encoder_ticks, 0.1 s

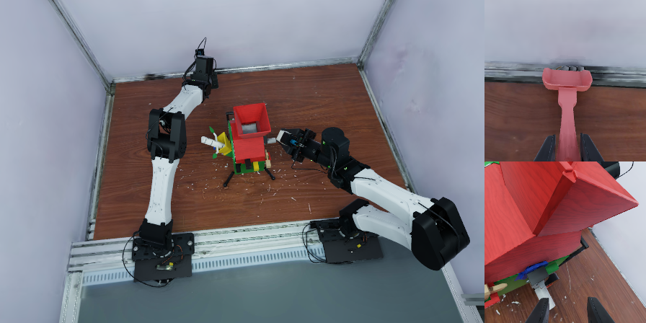R joints 28 53 22 16 -15 -38, 269 -112 184, 70 66 -27, 68 -50 54, 29. L joints -19 144 121 -15 -17 -13, 646 139 86, 81 3 -59, 4 -100 1, 18. Camera -199 45 936, 46 -2 -89, -9 -100 -2
2365,2649,2294,2225,1873,1614,29,1834,3690,3427,1874,1856,1901,18

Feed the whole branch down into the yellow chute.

2365,2649,2294,2225,1873,1614,29,1833,3689,3424,1855,1869,1902,0
